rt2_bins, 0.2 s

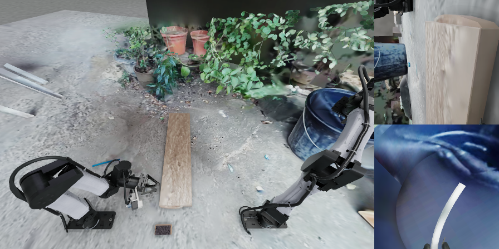R 359 -745 388, 56 -58 -59, -74 -67 -6, 7. L 133 117 62, -8 -94 -34, -4 34 -94, 67. Camera -125 -29 823, 67 -1 -74, 0 -100 2

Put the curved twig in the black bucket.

0 132 122 126 123 129 131 255 128 128 128 128 128 128 71
